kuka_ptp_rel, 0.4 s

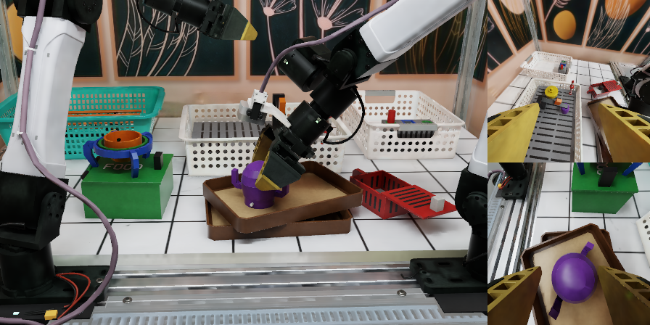R joints 46 85 45 -19 -29 -37, 184 -7 83, -2 67 -74, 100 2 -1, 75. L joints -20 115 110 -41 56 35, 419 4 272, 7 -91 -41, -99 -11 9, 77. Camera -572 51 403, 93 -4 -37, -4 -100 0

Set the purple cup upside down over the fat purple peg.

R: PTP_REL {A1 -0.06, A2 -0.08, A3 -0.04, A4 0.16, A5 -0.09, A6 0.01}
R: GRIP(75.8)
L: GRIP(77.6)
